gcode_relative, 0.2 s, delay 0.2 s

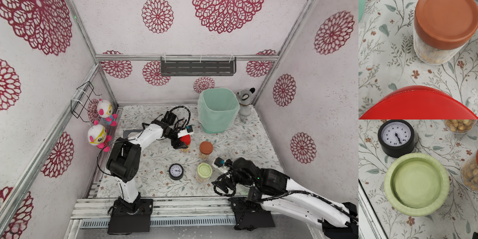R 108 -123 172, 36 57 -74, 85 -52 0, 93. L 319 29 133, 3 -67 -74, -100 -7 3, 73. Camera -137 76 901, 63 -2 -78, -2 -100 1

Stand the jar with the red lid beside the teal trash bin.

T1 G91 G1 X0.0 Y0.0 Z0.0 A0.0 B0.0 C0.0 S93.4
T2 G91 G1 X25.5 Y7.6 Z-0.4 A0.1 B-0.2 C5.3 S33.8
